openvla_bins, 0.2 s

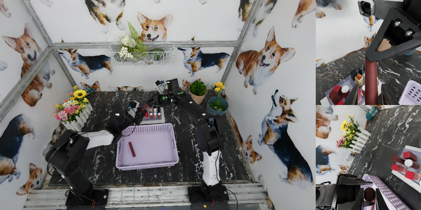R -55 -16 881, -90 16 42, 44 15 89, 17. L -89 28 885, 66 -49 57, 75 47 -46, 34. Camera 889, 0 -64 -77

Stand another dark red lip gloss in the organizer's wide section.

128 128 128 129 128 127 23 120 132 119 126 127 127 100
